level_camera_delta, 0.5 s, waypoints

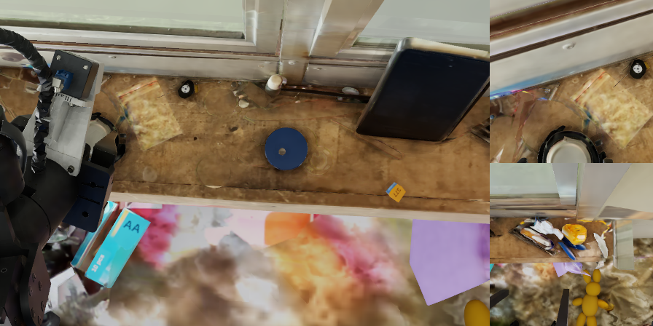R 382 407 8, 3 89 46, 100 1 -7, 93. L -139 673 104, 19 79 59, 94 3 -35, 46. Camera 726, 1 99 11, 100 -1 0

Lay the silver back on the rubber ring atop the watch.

R500500500 L494472464493490499501
